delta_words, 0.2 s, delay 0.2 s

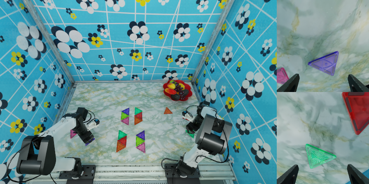R 382 854 368, 1 100 0, 81 -1 58, 84. L -347 852 311, 0 100 -2, 72 -1 -69, 83. Camera 898, 0 77 64, 100 0 0

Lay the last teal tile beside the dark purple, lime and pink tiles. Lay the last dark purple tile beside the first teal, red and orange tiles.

R left 1 down 16 near 5 tipnear 1 ccw 3 tipleft 1 open 1 L left 5 down 18 cw 4 open 1
